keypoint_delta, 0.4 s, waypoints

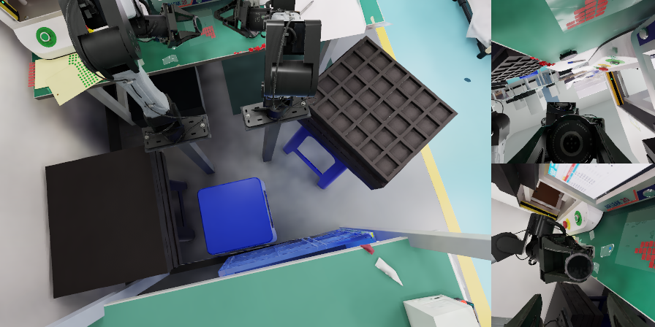R -89 654 556, -96 19 23, 26 89 38, 63. L -175 687 561, 89 36 29, -16 -34 93, 45. Camera 799, -4 98 21, 100 4 0

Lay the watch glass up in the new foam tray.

R500500500499496498501504502 L495492504500495496501486516
